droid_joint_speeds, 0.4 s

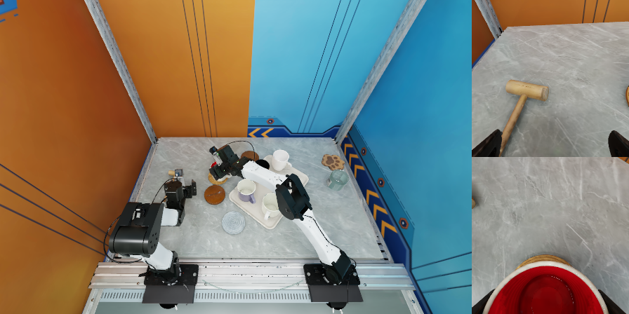R joints 44 146 126 -26 0 0, 471 154 73, 50 49 -72, 70 -71 0, 83. L joints -2 90 20 46 -9 1, 378 319 84, 91 13 -40, 10 -99 -9, 93. Camera -129 57 883, 64 0 -77, 0 -100 0

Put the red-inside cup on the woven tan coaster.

[0.00, -0.08, 0.03, -0.11, 0.02, 0.01, 0.00, 0.00, 0.00, 0.00, 0.00, 0.00, 0.00, 0.00]
